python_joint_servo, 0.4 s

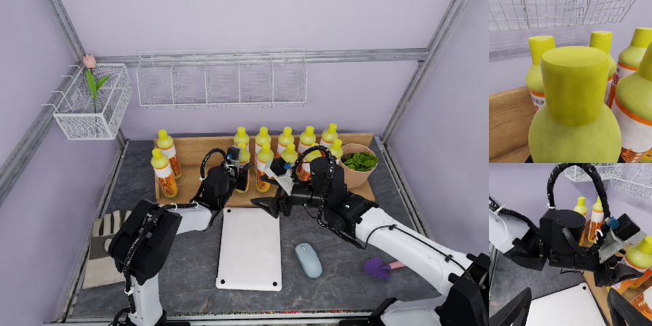R joints 35 79 59 -1 -33 -11, 297 12 281, 35 89 -30, 93 -36 -1, 75. L joints -29 108 55 45 -5 1, 477 59 178, 90 -40 -16, -40 -92 0, 45. Camera -118 55 898, 64 -1 -77, -1 -100 0
right.servo_j([0.611, 1.374, 1.035, -0.020, -0.568, -0.198])
right.gripper.move(0.075)
left.servo_j([-0.507, 1.886, 0.956, 0.783, -0.087, 0.010])
left.gripper.move(0.045)

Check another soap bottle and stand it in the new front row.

left.servo_j([-0.507, 1.930, 0.937, 0.853, -0.086, 0.013])
left.gripper.move(0.065)
